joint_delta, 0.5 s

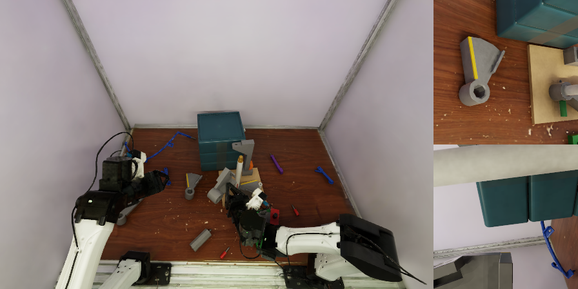R joints 70 83 30 46 52 101, 251 -5 203, 95 31 -8, -11 9 -99, 6. L joints -5 51 64 -58 17 -25, 237 239 263, 65 -34 -68, 6 -86 50, 61. Camera -110 35 874, 64 1 -77, 2 -100 0

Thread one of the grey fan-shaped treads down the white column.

R500500500500500500494 L421386361627601219501
